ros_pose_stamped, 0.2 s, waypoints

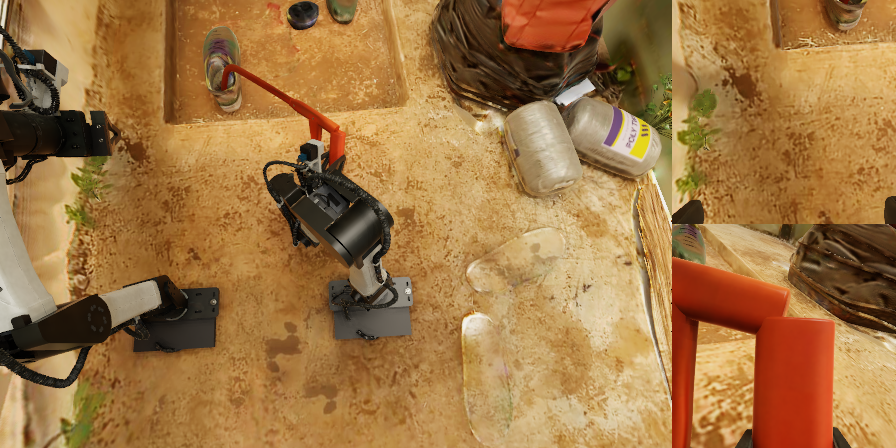R 325 -162 86, 82 -56 -13, -49 -80 34, 36. L 279 273 312, 48 -1 -88, -2 -100 0, 94. Camera -36 -118 853, 25 -4 -97, -6 -100 3
right_pose: {position: {x: 0.3254, y: -0.1615, z: 0.0858}, orientation: {x: 0.746, y: -0.091, z: 0.586, w: 0.302}}
right_gripper: {position: 0.0358}
left_pose: {position: {x: 0.2788, y: 0.2731, z: 0.3121}, orientation: {x: 0.969, y: -0.010, z: 0.246, w: 0.002}}
left_gripper: {position: 0.0940}

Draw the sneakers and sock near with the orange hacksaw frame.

right_pose: {position: {x: 0.3239, y: -0.1543, z: 0.0796}, orientation: {x: 0.761, y: -0.058, z: 0.573, w: 0.299}}
right_gripper: {position: 0.0000}
left_pose: {position: {x: 0.2787, y: 0.2731, z: 0.3122}, orientation: {x: 0.969, y: -0.010, z: 0.246, w: 0.002}}
